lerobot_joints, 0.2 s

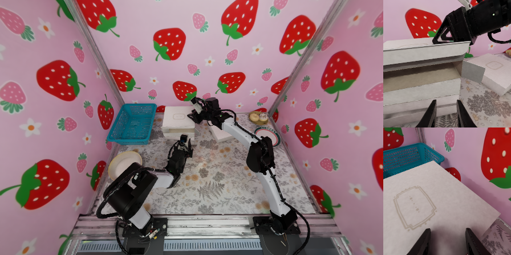R joints 30 142 131 -16 -20 -11, 566 85 188, 56 71 -42, 79 -61 1, 45. L joints -35 96 30 60 -21 -1, 390 113 150, 97 -23 -11, -23 -97 -2, 26. Camera -51 89 798, 64 -1 -77, -1 -100 0
{"right_j1.pos": 30.3, "right_j2.pos": 141.7, "right_j3.pos": 131.0, "right_j4.pos": -16.4, "right_j5.pos": -19.9, "right_j6.pos": -10.9, "right_grip.pos": 47, "left_j1.pos": -34.8, "left_j2.pos": 96.4, "left_j3.pos": 30.1, "left_j4.pos": 59.8, "left_j5.pos": -21.1, "left_j6.pos": -0.6, "left_grip.pos": 27}

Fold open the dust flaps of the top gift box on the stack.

{"right_j1.pos": 30.5, "right_j2.pos": 141.9, "right_j3.pos": 130.7, "right_j4.pos": -17.5, "right_j5.pos": -19.2, "right_j6.pos": -10.7, "right_grip.pos": 48, "left_j1.pos": -38.3, "left_j2.pos": 98.0, "left_j3.pos": 31.5, "left_j4.pos": 59.9, "left_j5.pos": -39.8, "left_j6.pos": -3.9, "left_grip.pos": 25}
